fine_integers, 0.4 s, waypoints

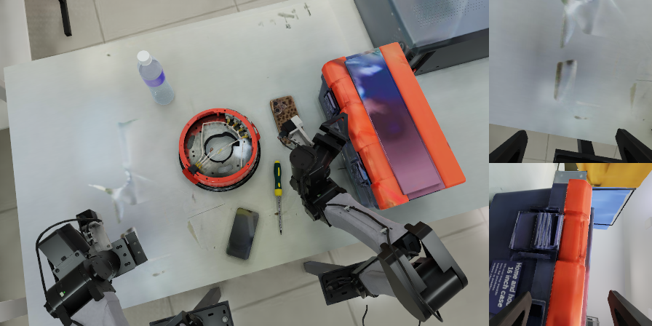R 380 -250 167, 66 -73 -15, 13 -9 99, 79. L 219 326 162, 24 4 -97, 20 -98 1, 89. Camera 153 49 949, 24 -7 -97, -26 -97 0
37953,-24996,16666,16255,6572,5194,7883,21944,32647,16216,-30841,-3122,-3809,8910

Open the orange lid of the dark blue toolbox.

38051,-25666,16830,16257,6435,5287,7946,21942,32648,16220,-30829,-3121,-3834,9018
